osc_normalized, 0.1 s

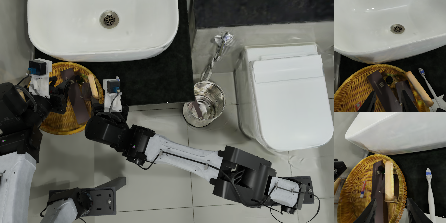R 306 227 100, 74 46 -49, 19 -84 -50, 45. L 350 325 151, 77 -23 -59, -29 -96 -1, 38. Camera 127 37 837, 18 -1 -98, -5 -100 0

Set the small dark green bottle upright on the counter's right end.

[0.009, 0.011, -0.020, 0.000, 0.000, 0.000, 0.04, 0.000, 0.000, -0.002, 0.000, 0.000, 0.000, 0.20]
